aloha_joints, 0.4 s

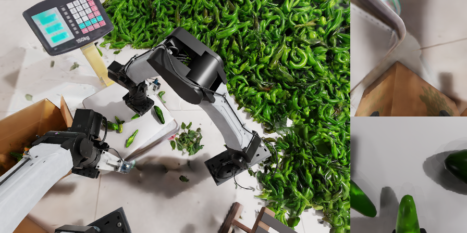R joints 29 131 82 -41 -10 93, 336 -29 128, -8 16 -98, -90 -44 0, 17. L joints -31 84 41 -46 -10 100, 201 164 211, 11 14 -98, -75 66 2, 52. Camera -1 -19 830, 34 -17 -93, -46 -89 -1
[-0.541, 1.468, 0.713, -0.796, -0.175, 1.746, 0.55, 0.510, 2.281, 1.430, -0.710, -0.177, 1.619, 0.18]

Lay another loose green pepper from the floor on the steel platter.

[-0.541, 1.468, 0.713, -0.796, -0.175, 1.746, 0.56, 0.518, 2.314, 1.428, -0.686, -0.176, 1.634, 0.14]
